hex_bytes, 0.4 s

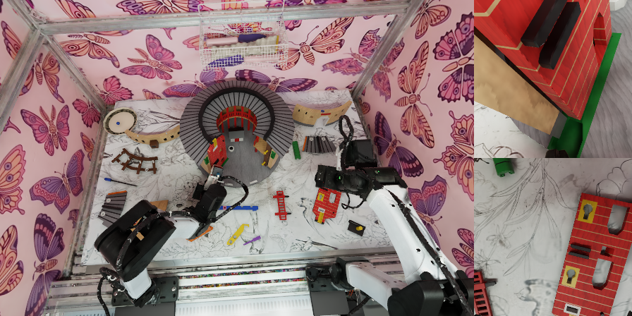R 294 725 274, -4 94 35, 98 10 -17, 88. L -114 837 322, -6 50 86, 92 35 -15, 0. Camera 869, -1 90 44, 100 1 0

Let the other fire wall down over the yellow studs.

7E790398073F6689090C4800800800800800800FFF
